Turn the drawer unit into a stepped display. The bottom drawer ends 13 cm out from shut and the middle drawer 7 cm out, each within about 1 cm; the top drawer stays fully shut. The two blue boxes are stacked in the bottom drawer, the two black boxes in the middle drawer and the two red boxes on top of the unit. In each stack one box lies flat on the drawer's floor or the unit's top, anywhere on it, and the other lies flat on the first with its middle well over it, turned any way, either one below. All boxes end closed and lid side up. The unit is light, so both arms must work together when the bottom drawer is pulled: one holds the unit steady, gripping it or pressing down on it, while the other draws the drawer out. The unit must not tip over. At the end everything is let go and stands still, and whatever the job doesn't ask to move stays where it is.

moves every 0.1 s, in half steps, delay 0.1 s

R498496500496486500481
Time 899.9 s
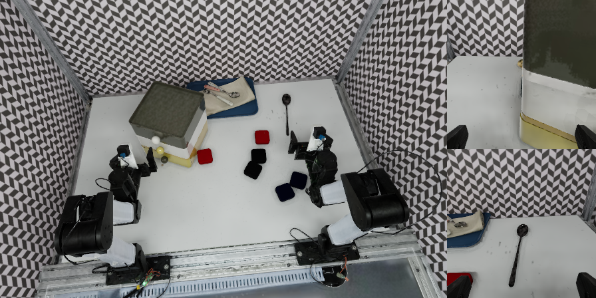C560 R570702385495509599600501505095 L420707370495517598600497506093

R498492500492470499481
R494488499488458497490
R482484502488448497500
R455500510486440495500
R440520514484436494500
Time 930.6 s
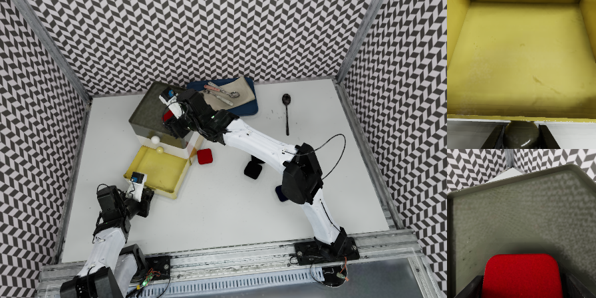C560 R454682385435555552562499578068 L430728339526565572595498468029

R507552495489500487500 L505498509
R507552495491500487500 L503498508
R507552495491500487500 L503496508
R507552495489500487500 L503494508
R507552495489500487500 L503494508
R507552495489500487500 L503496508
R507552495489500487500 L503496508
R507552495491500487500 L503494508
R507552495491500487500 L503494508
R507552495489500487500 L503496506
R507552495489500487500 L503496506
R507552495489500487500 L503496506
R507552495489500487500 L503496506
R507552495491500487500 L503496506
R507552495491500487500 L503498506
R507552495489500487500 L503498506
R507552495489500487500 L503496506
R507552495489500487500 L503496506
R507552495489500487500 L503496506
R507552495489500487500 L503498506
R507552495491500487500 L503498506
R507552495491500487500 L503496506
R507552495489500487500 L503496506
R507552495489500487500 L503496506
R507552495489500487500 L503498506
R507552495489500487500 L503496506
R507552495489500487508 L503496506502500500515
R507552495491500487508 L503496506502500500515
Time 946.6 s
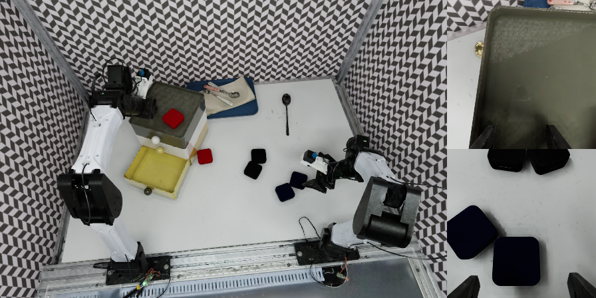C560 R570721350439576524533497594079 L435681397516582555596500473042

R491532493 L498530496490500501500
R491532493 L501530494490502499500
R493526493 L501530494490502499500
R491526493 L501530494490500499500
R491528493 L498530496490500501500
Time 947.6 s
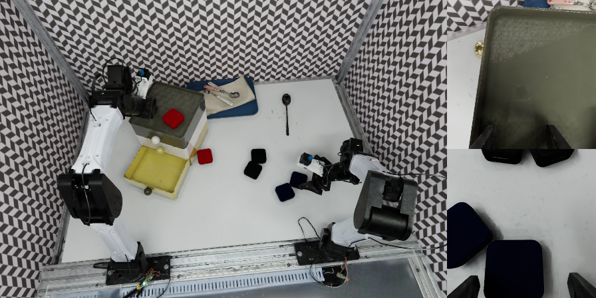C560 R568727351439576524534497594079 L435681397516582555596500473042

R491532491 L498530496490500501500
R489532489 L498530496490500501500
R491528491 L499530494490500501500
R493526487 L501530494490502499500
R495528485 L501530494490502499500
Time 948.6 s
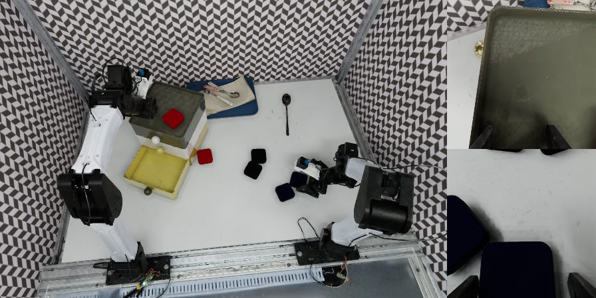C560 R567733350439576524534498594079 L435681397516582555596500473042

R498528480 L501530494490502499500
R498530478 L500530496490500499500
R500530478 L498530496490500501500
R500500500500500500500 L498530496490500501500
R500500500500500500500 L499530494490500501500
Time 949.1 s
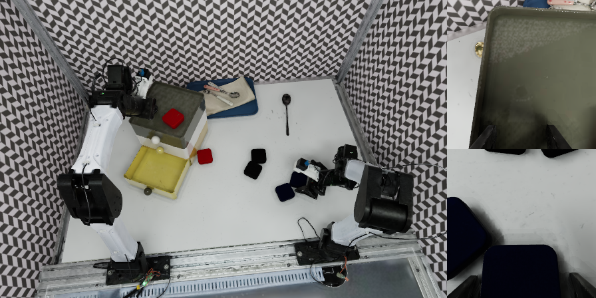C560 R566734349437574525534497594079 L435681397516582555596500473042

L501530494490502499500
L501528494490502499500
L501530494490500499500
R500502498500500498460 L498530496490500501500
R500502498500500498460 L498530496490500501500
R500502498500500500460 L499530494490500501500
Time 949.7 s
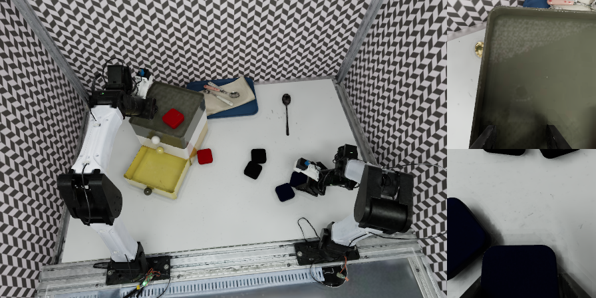C560 R566734350437573525534497594059 L435681397516582555596500473042

R502502498500500498460 L501530494490500499500
R502502498500500498460 L501530494490502499500
R500502498500500498460 L501530494490502499500
R502484498 L501530494490500501500
R502466498 L498532496490500501500
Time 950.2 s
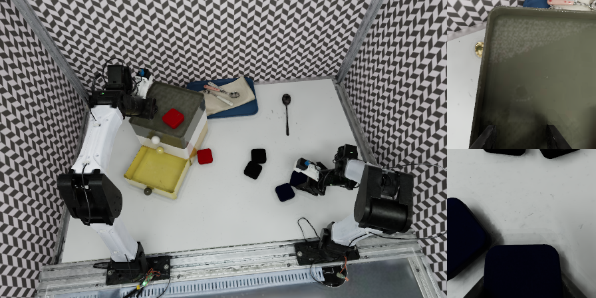C560 R566734350437573525534497594057 L435681397516582555596500473042

R502440498 L498532496490500501500
R498424498 L501534494490502499500
R479422488 L501534494490502499500
R462428480490500501490 L501534494490500499500
R454444475488500501490 L499536494490500501500
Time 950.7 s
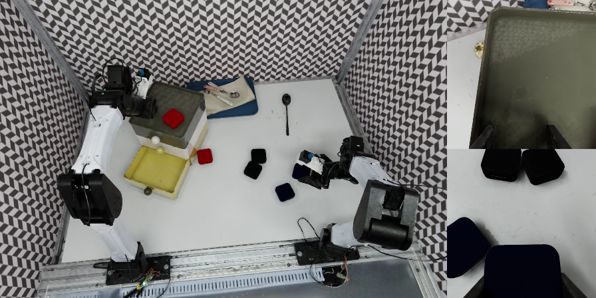C560 R565721352438573529534492594057 L435681397516581556596500473042

R442464478486502501490 L499536494490500501500
R432482481488506499490 L499536494488502501500
R421488486490508497490 L501538494488502501500
R448498493492510497490 L501538494488502501500
R452502499494514497490 L499538494488500501500
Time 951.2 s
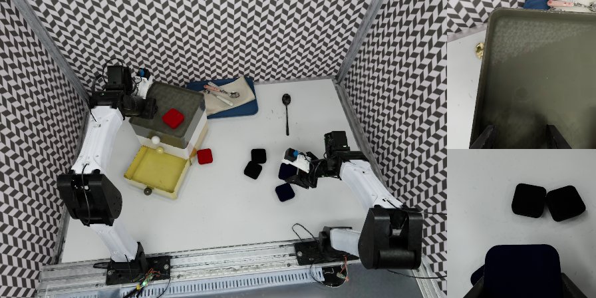C560 R550712347435573523529496596057 L435681397516581556596500473042

R445506503496514496490 L501538494488500501500
R424502499498510496490 L501538494488500501500
R447498507500510496490 L501538494488502501500
R450498513502514498490 L501540494488502501500
R442496514504514498490 L501540494488502501500
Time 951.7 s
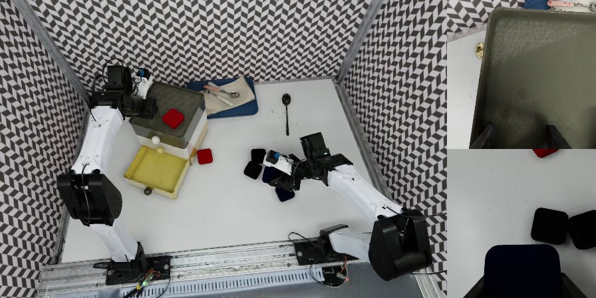C560 R538712344436574520529500596057 L435681397516581556596500473042

R423494510504512498490 L501542494488500501500
R444494515504512498490 L499542492488500501500
R444492523506514499490 L501542492488502501500
R435486528508514499490 L499542492486502501500
R413480524510510501490 L501544492486502501500
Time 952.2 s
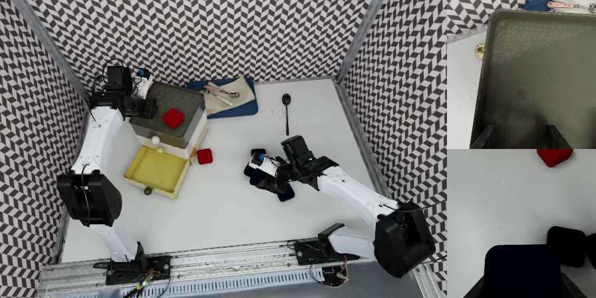C560 R526712342438576519530501595057 L435681397516581557596500473043

R435482526510512501490 L499544492486500501500
R435482526510514503490 L499544492486500501500
R429480525510514503490 L501544492486502501500
R410480519510510503490 L499546492486502501500
R431480523512510503490 L499546492486502501500
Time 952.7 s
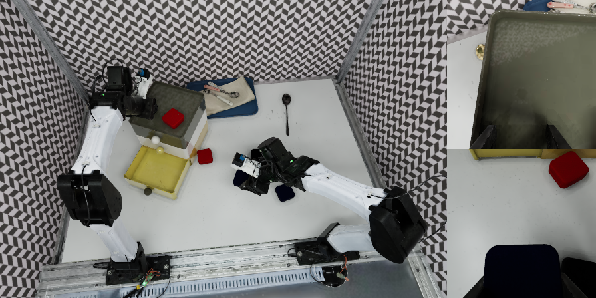C560 R510711340439577518530501595057 L435681397516581557596500473043

R431480523512512505490 L499546490486500501500
R426480521512512505490 L499546490486500501500
R406480515510510505490 L499548490484500500500
R428480519510510505490 L499548490484502500500
R430480519510512505490 L499548490484502500500
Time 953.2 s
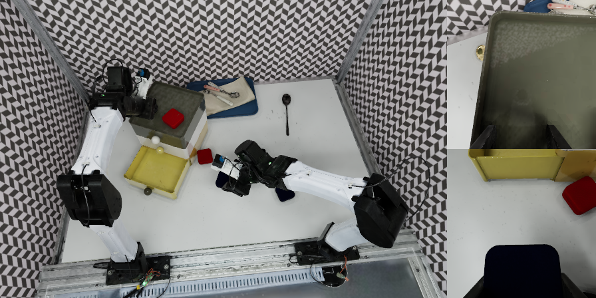C560 R497710339439577518530501595057 L435681397516580558596500473043

R424482517510512505490 L499548490484502500500
R404482511510508505490 L499550490484500500500
R427488511510508505490 L499550490484500500500
R430486515510510505490 L499550490484500500500
R424486517510510505490 L499550488484500500500
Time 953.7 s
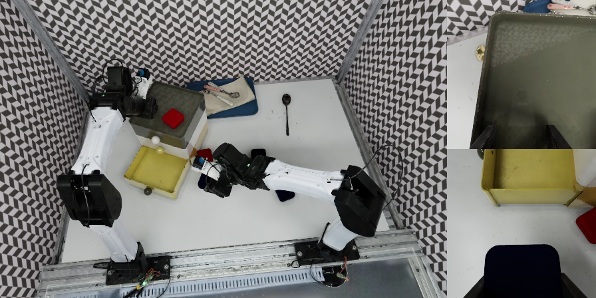C560 R483709338440577520531500595057 L435681397516580558596500473043

R404484515510508505490 L499552488484500500500
R426490513508508505490 L499552488482500500500
R432496517506508503490 L499552488482500500500
R429498523506510503490 L499552488482500500500
R409496527506508503490 L499554488482502500500
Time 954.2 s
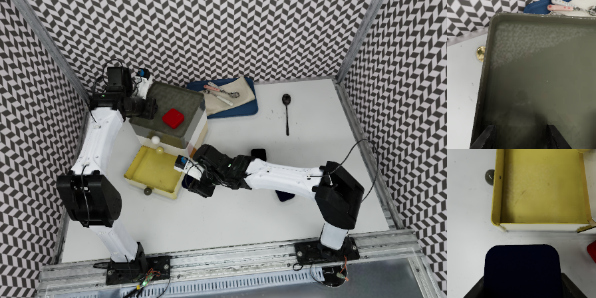C560 R468707339439576521532499595057 L435681397516580558596500473043

R430498519506506503490 L499554488482502500500
R437502528506506501490 L499554488482500500500
R436504540504506500490 L499556488482500500500
R418506552506506503490 L499556488482500500500
R442510542506506501490 L499556488482500500500
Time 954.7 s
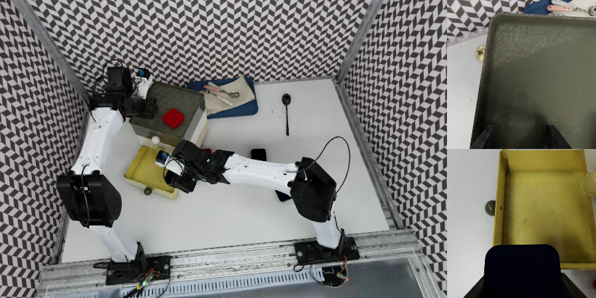C560 R455707342438576520531500595057 L435681398517579559596500473043

R454522544504506498490 L499556486482500500500
R457526546504506498490 L499558486482500500500
R449524551506506501490 L497558486480500502500
R455528546504506500490 L497558486480502502500
R474524536504504500490 L497558486480502502500
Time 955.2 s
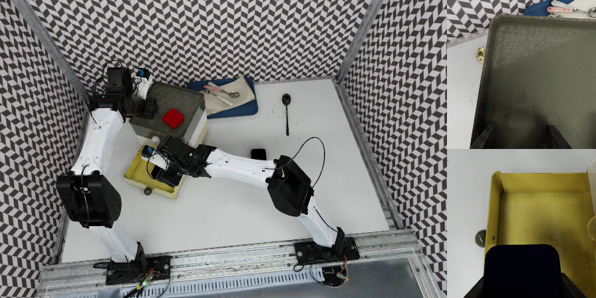C560 R444710348438576520531500595057 L435681398517579559596500473043

R483522528504504500490 L499558486480500502500
R486522523506504501490 L499560486480500502500
R482524520506504503490 L497560486480500502500
R482526520506504503490 L497560486480500502500
R482524520506504505490 L497560486480500502500
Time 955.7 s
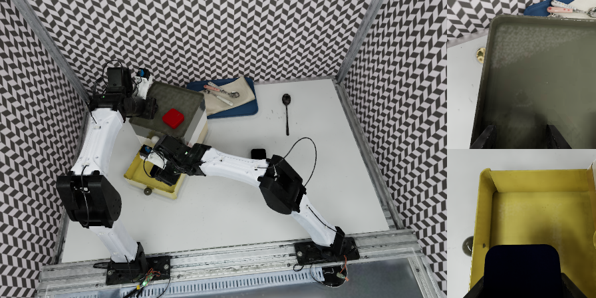C560 R442715350440578520532500595057 L435681398517579559596500473043

R480520522508502505490 L497560486480502502500
R476514522507502507490 L499560486480502502500
R476514524507502507490 L497560486480500502500
R478508522507502509490 L497560486480500502500
R480504520507504509490 L499560486480502502500
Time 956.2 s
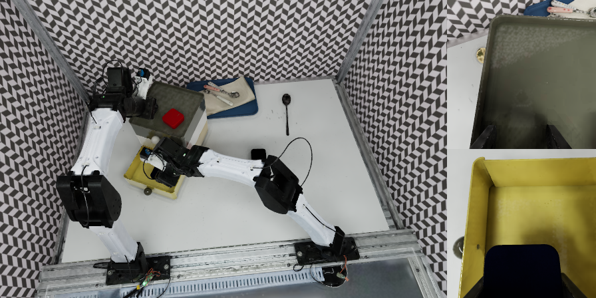C560 R441719350441579519532501595057 L435681398517579559596500473043

R482498520509504509490 L497560486480500502500
R484500521509504507490 L497560486480500502500
R486502519507504507490 L497560486480502502500
R488502519508504505490 L497560486480500502500
R488502519508504505490 L497560486480500502500
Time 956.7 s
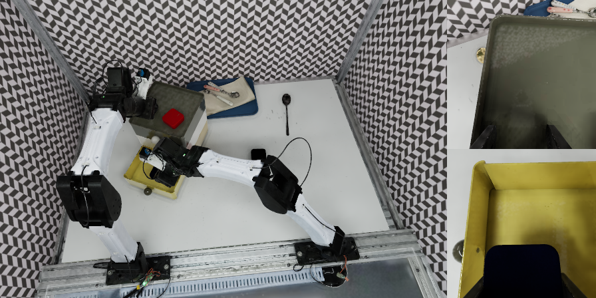C560 R440719350440578519532501595057 L435681398517579559596500473043

R488502519508504505490 L497560486480502502500
R488502519508504505490 L499560486480502502500
R488502519508504505490 L497560486480500502500
R488502517508504505490 L497560486480500502500
R490500515506502505490 L497560486480500502500
R495498512 L497560486480500502500
R497496510 L497560486480500502500
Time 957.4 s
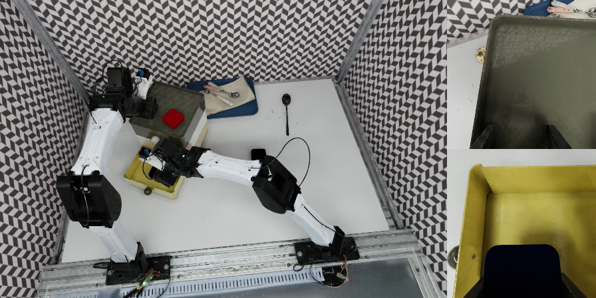C560 R439720352439576521532500595057 L435681398517579559596500473043

R497496508 L499560486480502502500
R499498506 L497560486480500502500
R500498504 L497560486480500502500
R500498504 L497560486480502502500
R500498504 L497560486480502502500
R500498504 L497560486480500502500
R500500504 L499560486480502502500
L497560486480500502500
L497560486480500502500
L497560486480500502500
L497562486480502502500
R497504506 L497560486480500502500
R497510510 L497560486480500502500
R495514512 L498560484478500502500
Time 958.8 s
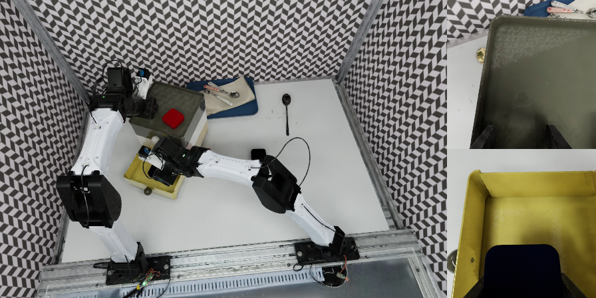C560 R438719352438576522533500595057 L435681398517579560596500473043

R495516514 L498560484478500502500
R493512511 L498560484480500502500
R491508511 L498560484480500502500
R491508509 L498560484480500502500
R491510507 L498560484478500502500
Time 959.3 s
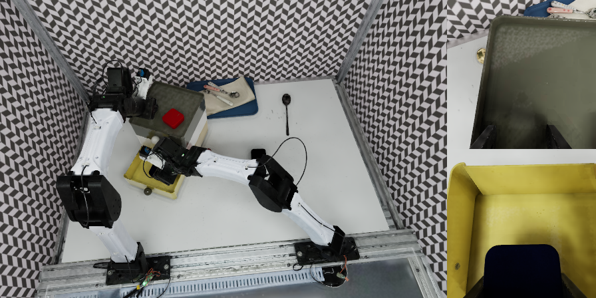C560 R438723355439576522533499594057 L435681398517578560596500473043

R491514505 L498560484478500502500
R492514503 L498560484478500502500
R492514503 L498560484478500502500
R492514503 L498560484478500502500
R492510503 L498560484478500502500
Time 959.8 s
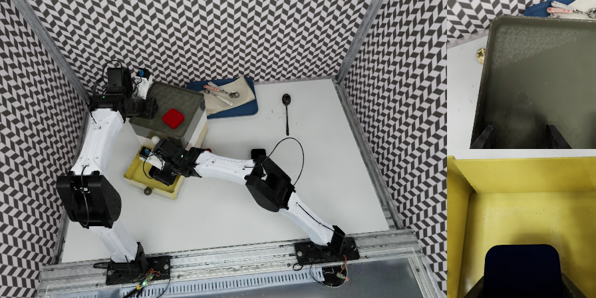C560 R437726355439576522533499594057 L435681398517578560596500473043

R494512503 L498560484478500502500
R494510501 L498560484478500502500
R494512501 L498560484478500502500
R496516502 L498560484478500502500
R498522500 L498560484478500502500
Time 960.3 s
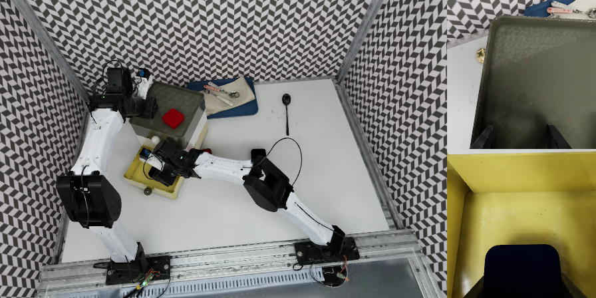C560 R436728356438576523533499594057 L435681398517578560596500473043

R500524498 L498560484478500502500
R502524498 L498560484478500502500
R506528497 L498560484478500502500
R509534493 L498560484478500502500
R513538493 L498560484478500502500
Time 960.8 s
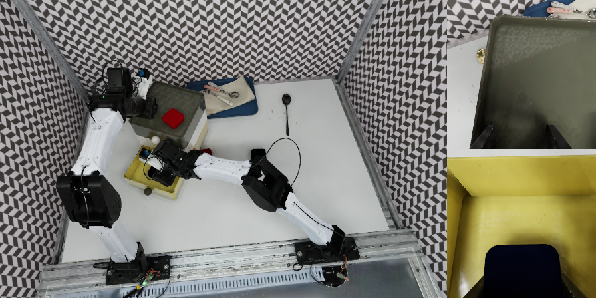C560 R435730356437574523533499594057 L435681398517578560596500473043

R513536493 L498560484478500502500
R511534493 L498560484478500502500
R513536491 L498560484478500502500
R500500500500500500490 L498560484478500502500
R500500500500500500490 L497560486480500502500
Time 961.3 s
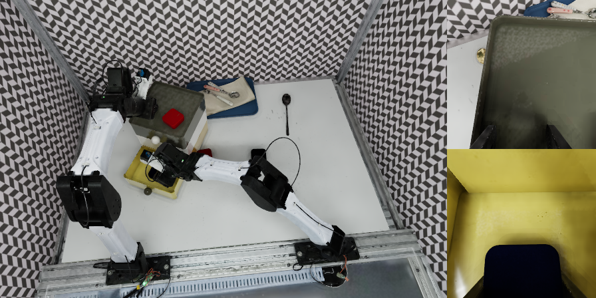C560 R435732357436573524533498594057 L435681398517578560596500473043

L497558486480502502500
L497560486480502502500
R502502498500500500514 L498560484478500502500
R502502498500500500512 L500560484478500502500
R502502500500500500511 L498560484478500502500
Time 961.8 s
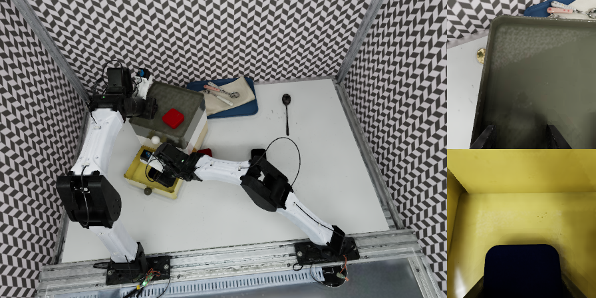C560 R435731357436573524533498594063 L435681398517578560596500473043

L497560486480500502500
R502504498 L497558486480500502500
R504504498 L497560486480500502500
R508486497 L498560484478500502500
R515468493 L498560484478502502500
R523444490 L498560484478500502500
R533420487 L497560486480500502500
R544382486500502498500 L499558486480500502500
R548354485 L497560486480500502500
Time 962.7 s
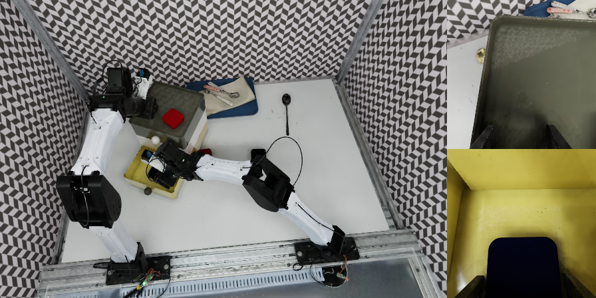C560 R437729356437574524533498594068 L435681398517578560596500473043

R565374474500508500500 L498560484478500502500
R582412464498512498500 L498560484478500502500
R595450455497518494500 L498560484478500502500
R595472457495522493500 L497560486480500502500
R590470459496524498500 L497558486480502502500
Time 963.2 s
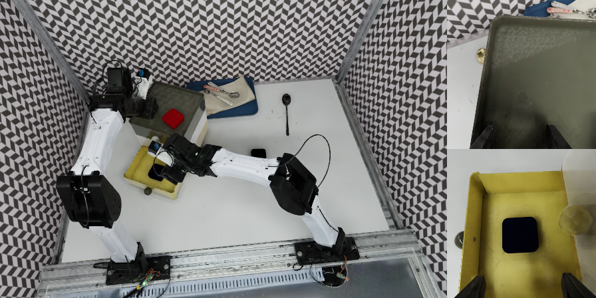C560 R450711352438574528538497592068 L435681398517578560596500473043

R585464454500524502500 L497560486480502502500
R556460465501518506500 L498560484478500502500
R553458471501520508500 L500560484478502502500
R561466474501522508500 L498560484478500502500
R584476466500524504500 L497560486480500502500
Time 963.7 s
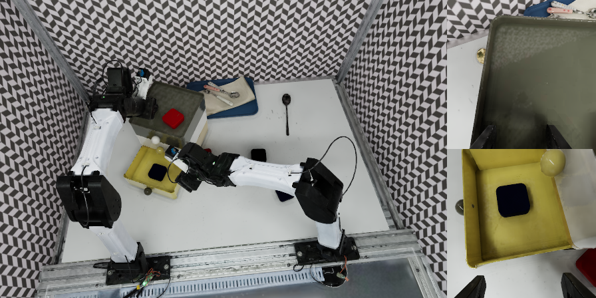C560 R465709345445576535550497586068 L435681398517578560596500473043

R563474472502518504500 L497558486480500502500
R560470478501520506500 L497560486480502502500
R568478481501522506500 L498560484478500502500
R591490475500526502500 L498560484478500502500
R568486481500520504500 L498560484478500502500
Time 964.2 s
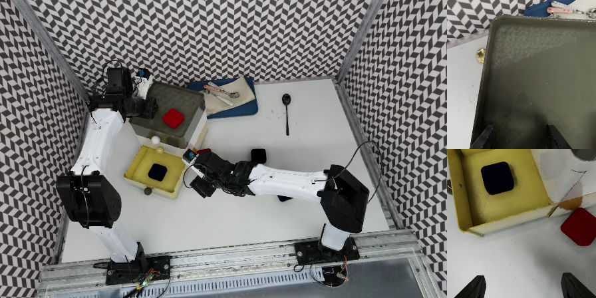C560 R478708342449576540559497581068 L435681398517578560596500473043

R568486485502520504500 L497560486480500502500
R574494485500522504500 L499558486480502502500
R594504483500526500500 L497558486480500502500
R571496489500520502500 L498560484478500502500
R573496491500522502500 L498560484478500502500
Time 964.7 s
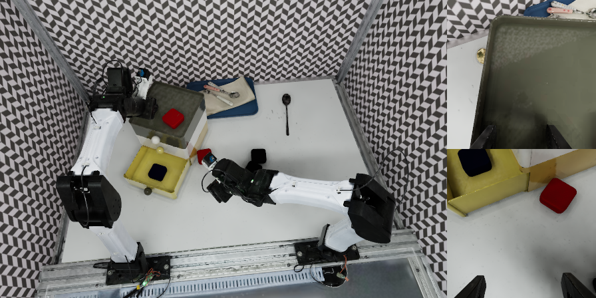C560 R493707339453575547569497572068 L435681398517578560596500473043

R583504492500522500500 L498560484478500502500
R602514488498526498500 L497558486480502502500
R579508492498520498500 L497558486480500502500
R581508496498522498500 L499558486480500502500
R587514494498522498500 L498560484478500502500
